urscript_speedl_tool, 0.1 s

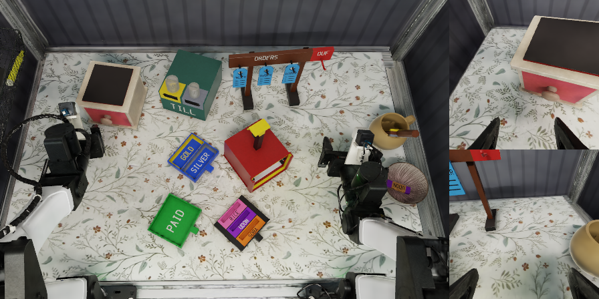R 320 815 372, 5 30 95, 100 3 -6, 91. L -356 808 400, -19 54 82, 98 6 18, 55. Camera 928, 1 92 40, 100 -1 0

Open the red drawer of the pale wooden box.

speedl(in_tool([0.000, 0.000, 0.000, 0.00, 0.00, 0.00]), a=5) # right
rq_move(0) # right
speedl(in_tool([0.018, 0.026, 0.000, -0.43, -0.53, 0.25]), a=5) # left
rq_move(102) # left
